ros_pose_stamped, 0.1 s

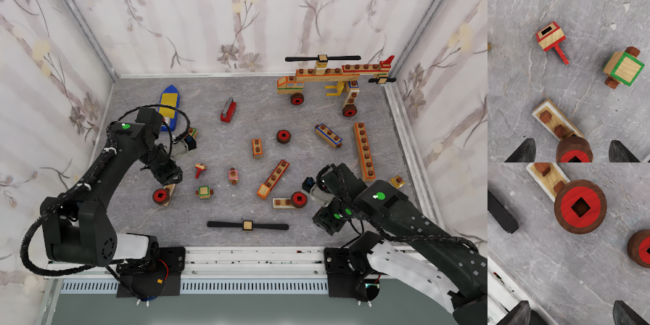R 118 -201 94, 17 20 -96, 77 -64 0, 69. L 239 243 116, 7 -21 -97, -82 -56 6, 58. Camera -127 9 879, 47 2 -88, 1 -100 -2
right_pose: {position: {x: 0.1181, y: -0.2011, z: 0.0943}, orientation: {x: -0.897, y: -0.421, z: -0.122, w: 0.056}}
right_gripper: {position: 0.0694}
left_pose: {position: {x: 0.2391, y: 0.2428, z: 0.1157}, orientation: {x: 0.881, y: -0.460, z: 0.081, w: 0.078}}
left_gripper: {position: 0.0581}

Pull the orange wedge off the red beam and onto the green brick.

right_pose: {position: {x: 0.1172, y: -0.2013, z: 0.0937}, orientation: {x: -0.897, y: -0.422, z: -0.119, w: 0.057}}
right_gripper: {position: 0.0701}
left_pose: {position: {x: 0.2509, y: 0.2112, z: 0.1190}, orientation: {x: 0.910, y: -0.408, z: 0.040, w: 0.064}}
left_gripper: {position: 0.0573}
